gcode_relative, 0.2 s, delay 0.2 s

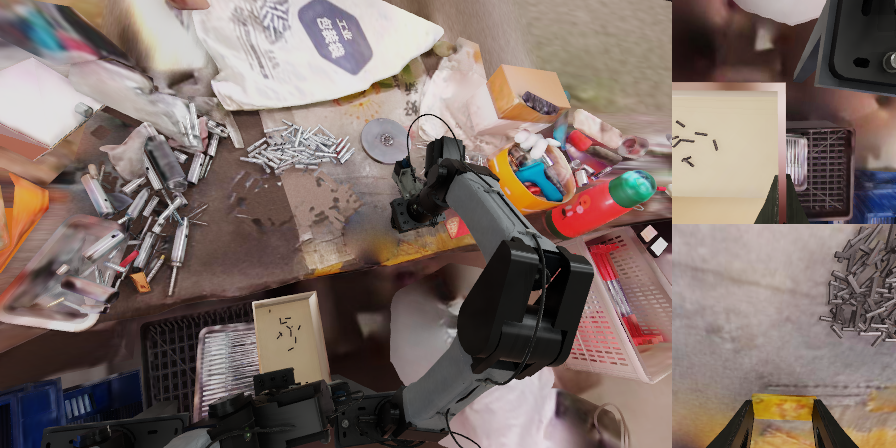R 384 -306 22, 6 -1 -100, 21 -98 2, 43. L 55 -51 31, 3 -36 -93, -99 -14 2, 3. Camera 150 1 700, 31 -21 -93, -6 -98 20

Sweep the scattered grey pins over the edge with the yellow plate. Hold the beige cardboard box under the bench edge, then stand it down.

T1 G91 G1 X0.2 Y-0.7 Z2.0 A0.0 B0.0 C0.0 S61.6
T2 G91 G1 X0.9 Y-2.2 Z19.5 A-0.6 B0.0 C0.0 S0.0
